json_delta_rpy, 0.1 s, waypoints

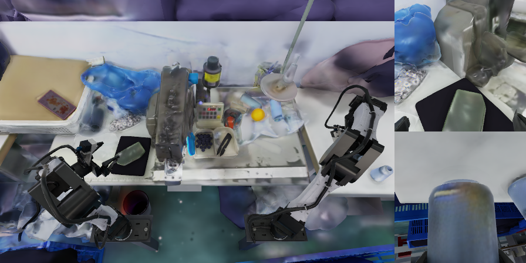R 218 -583 139, -48 -30 -83, 29 -94 18, 54. L 262 352 146, 74 -63 -24, -64 -76 1, 91. Camera -134 4 930, 52 1 -85, 0 -100 -1

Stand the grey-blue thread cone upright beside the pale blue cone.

{"right": {"position": {"x": -12.0, "y": -27.3, "z": -3.1}, "rotation": {"roll": 2.2, "pitch": 9.5, "yaw": 7.1}, "grip": 0.47}, "left": {"position": {"x": -0.1, "y": 0.0, "z": -0.3}, "rotation": {"roll": -0.1, "pitch": -0.1, "yaw": 0.0}, "grip": 1.00}}
